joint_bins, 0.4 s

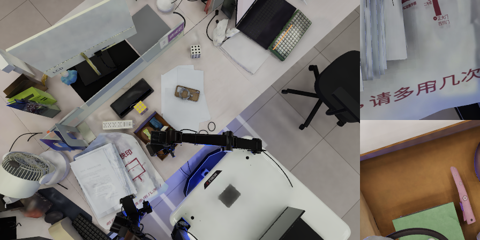R joints 40 136 137 -76 -8 -31, 380 46 124, 6 26 -96, 95 -30 -3, 37. L joints 20 76 71 -69 15 43, 270 352 177, 31 -15 -94, -43 -90 0, 87. Camera 307 0 1279, 9 -10 -99, -73 -69 0

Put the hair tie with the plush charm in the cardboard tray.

131 149 133 142 126 121 91 128 128 128 128 128 128 255
